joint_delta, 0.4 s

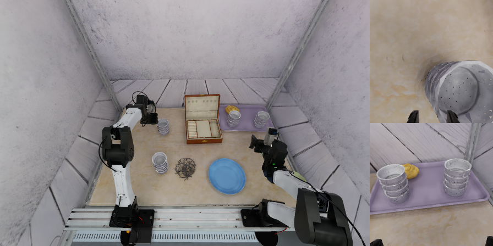R joints -8 67 19 32 -1 1, 354 -359 166, 95 -15 -28, -15 -99 0, 92. L joints -1 122 101 -43 15 2, 514 251 117, 43 -25 -87, -16 -97 20, 26. Camera -121 50 851, 65 1 -76, 0 -100 -1

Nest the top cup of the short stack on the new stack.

R500500500500500500501 L491527500544497493501
